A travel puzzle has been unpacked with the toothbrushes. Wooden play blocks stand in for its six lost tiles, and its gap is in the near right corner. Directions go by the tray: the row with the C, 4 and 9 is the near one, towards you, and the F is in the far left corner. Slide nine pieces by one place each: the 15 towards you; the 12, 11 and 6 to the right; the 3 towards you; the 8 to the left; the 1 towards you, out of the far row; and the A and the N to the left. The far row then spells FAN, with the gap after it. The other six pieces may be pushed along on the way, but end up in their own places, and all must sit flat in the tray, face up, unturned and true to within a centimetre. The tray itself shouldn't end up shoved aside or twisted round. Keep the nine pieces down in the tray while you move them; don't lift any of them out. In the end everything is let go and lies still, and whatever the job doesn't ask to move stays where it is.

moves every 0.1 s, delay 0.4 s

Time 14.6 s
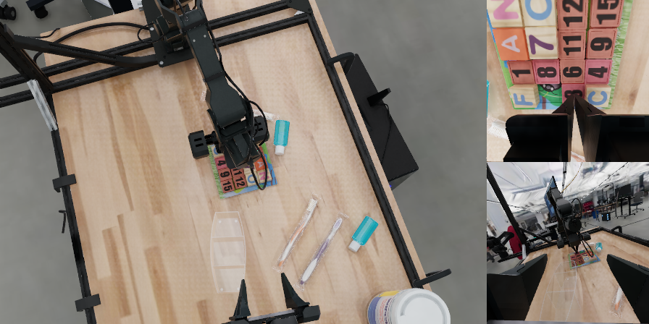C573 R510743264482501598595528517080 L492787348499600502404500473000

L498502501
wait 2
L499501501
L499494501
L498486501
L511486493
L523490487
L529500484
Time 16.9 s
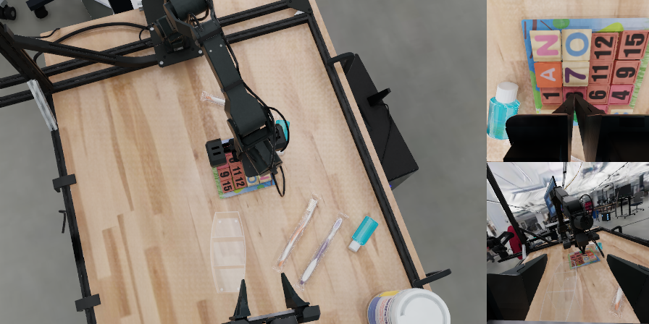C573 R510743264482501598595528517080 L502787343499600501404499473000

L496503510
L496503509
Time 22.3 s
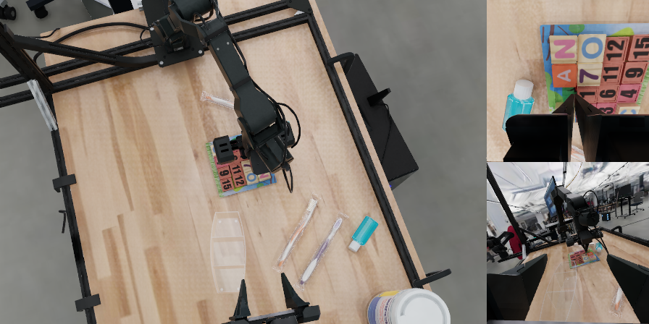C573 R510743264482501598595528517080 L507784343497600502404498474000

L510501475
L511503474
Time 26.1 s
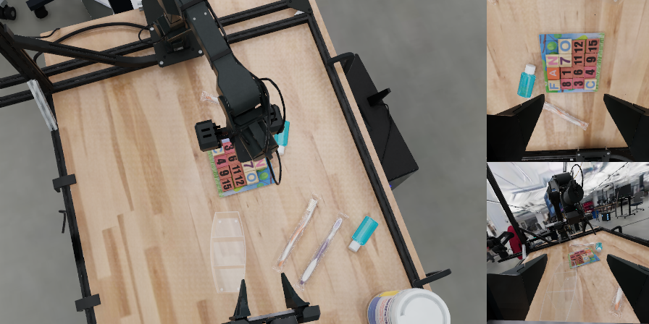C573 R510743264482501598595528517080 L498760344498600502403498474079

hold
hold
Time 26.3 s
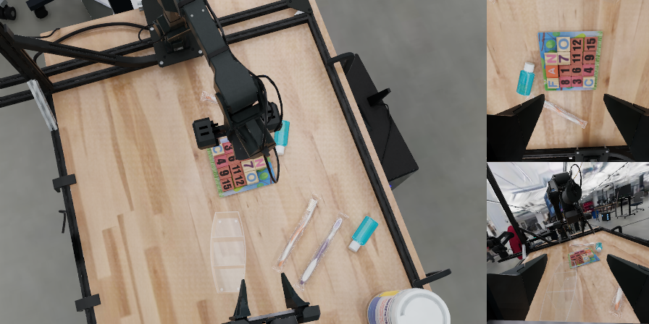C573 R510743264482501598595528517080 L497760344498600502403498474079

hold
hold
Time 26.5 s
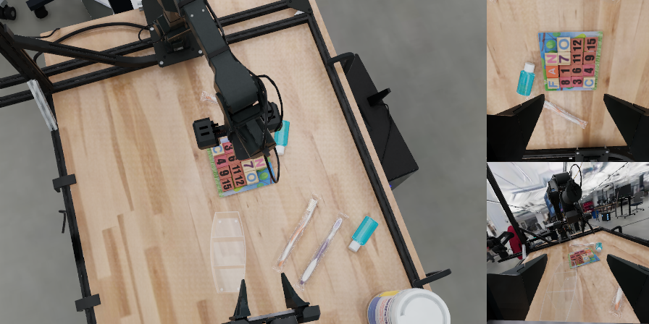C573 R510743264482501598595528517080 L497760344498600502403498474079

hold
hold
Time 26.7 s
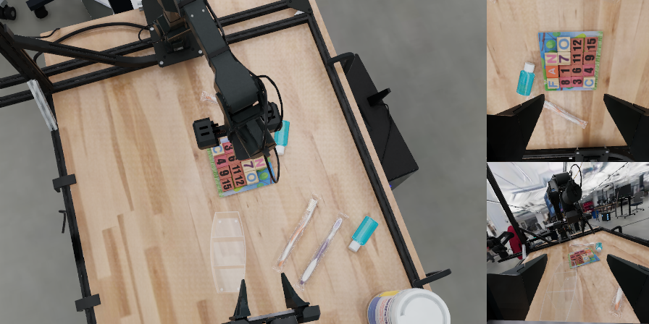C573 R510743264482501598595528517080 L497760344498600502403498474079

hold
hold
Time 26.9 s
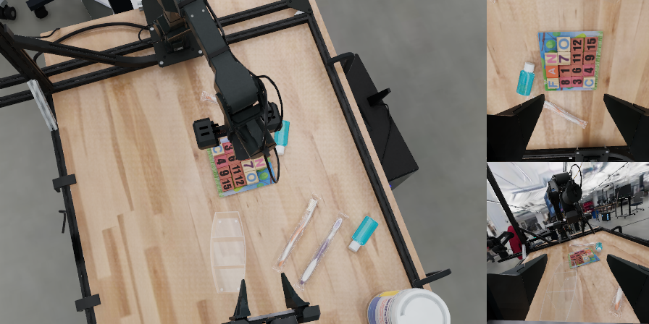C573 R510743264482501598595528517080 L497760345498600502403498474079

hold
hold
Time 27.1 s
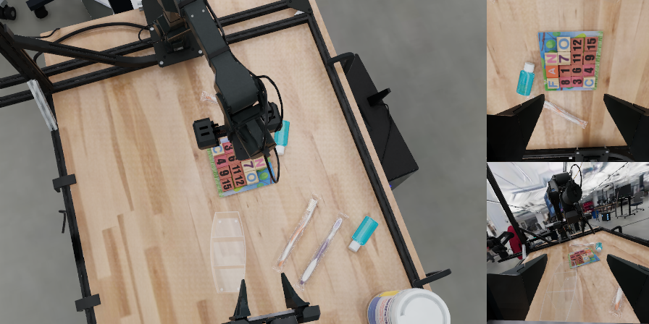C573 R510743264482501598595528517080 L497760345498600502403498474079

hold
hold
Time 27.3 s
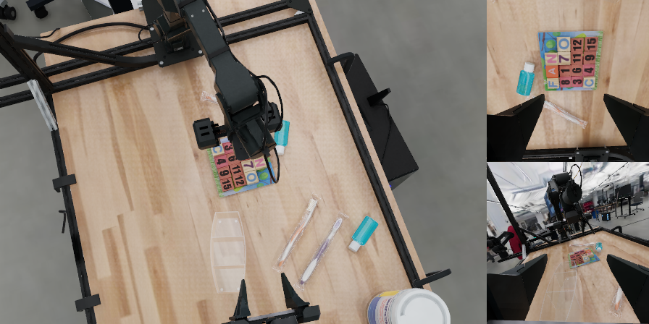C573 R510743264482501598595528517080 L497760345498600502403498474079

done
